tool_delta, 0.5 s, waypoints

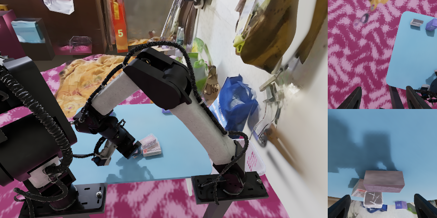R -104 600 456, 33 90 28, -70 3 72, 91. L -394 378 413, -16 90 41, 94 0 35, 64. Camera 649, 3 67 74, 100 -4 0

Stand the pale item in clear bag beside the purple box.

R504503525499500501501 L500500500500500500501
